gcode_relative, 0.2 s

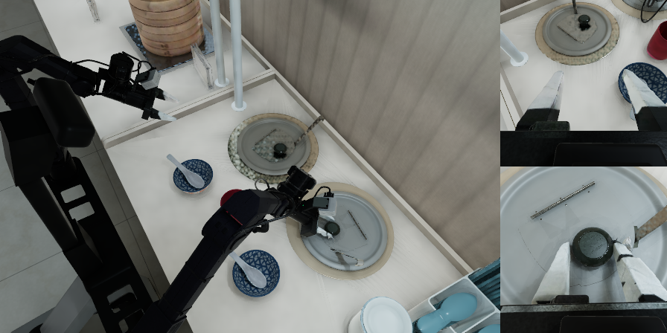R 535 -352 21, 54 -64 -55, -76 -65 0, 44. L 347 142 198, 70 -56 -44, -63 -78 -1, 63. Camera 113 -559 920, 33 47 -82, 81 -59 -1

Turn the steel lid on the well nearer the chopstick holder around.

T1 G91 G1 X0.7 Y2.3 Z0.5 A0.2 B-0.1 C-4.5 S30.3
T2 G91 G1 X4.8 Y15.8 Z3.6 A-0.4 B-0.3 C1.3 S62.9
